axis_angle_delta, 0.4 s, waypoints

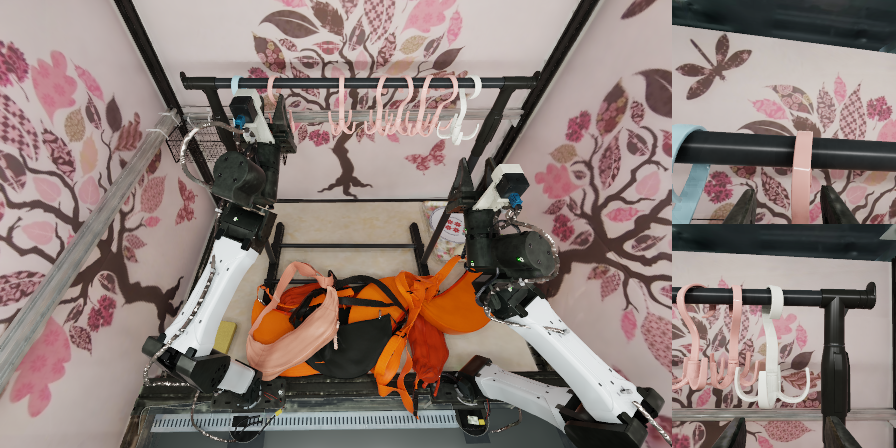R 290 -211 577, 88 -3 48, -4 -100 2, 43. L 394 178 650, 86 -8 51, -13 -99 7, 40. Camera -116 62 906, 63 -1 -78, -2 -100 0

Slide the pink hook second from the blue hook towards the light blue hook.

right position: 0.0 0.0 0.0; rotation: 0.05 -0.74 -0.67 0.1; gripper: 4.3
left position: -4.7 -3.2 -0.3; rotation: 0.83 -0.23 0.51 1.0; gripper: 4.0
